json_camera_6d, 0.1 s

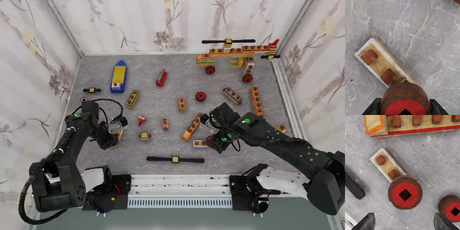R 184 105 830, -18 31 94, 64 -69 35, 69. L -270 109 886, 19 34 92, 55 74 -39, 51. Camera 879, -2 -47 -88
{"right": {"position": [0.184, 0.105, 0.830], "rotation": [-0.747, -0.660, 0.075, 0.641, -0.686, 0.346], "gripper": 0.069}, "left": {"position": [-0.270, 0.109, 0.886], "rotation": [0.813, -0.580, 0.045, 0.549, 0.740, -0.390], "gripper": 0.051}}

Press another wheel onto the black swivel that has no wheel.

{"right": {"position": [0.184, 0.105, 0.829], "rotation": [-0.748, -0.660, 0.076, 0.640, -0.686, 0.346], "gripper": 0.070}, "left": {"position": [-0.265, 0.116, 0.893], "rotation": [0.820, -0.572, 0.024, 0.526, 0.737, -0.424], "gripper": 0.010}}
